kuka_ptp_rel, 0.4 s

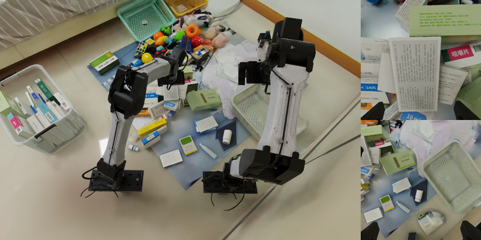R joints -13 77 98 -83 -5 -11, 277 -274 471, 48 -2 -88, -1 -100 2, 94. L joints -27 133 103 -39 -13 -31, 488 25 184, 41 5 -91, 11 -99 0, 82. Camera -165 -33 998, 47 1 -88, 2 -100 0

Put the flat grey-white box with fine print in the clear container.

R: GRIP(94.6)
L: PTP_REL {A1 0.80, A2 3.89, A3 1.03, A4 3.03, A5 0.36, A6 0.34}
L: GRIP(94.2)
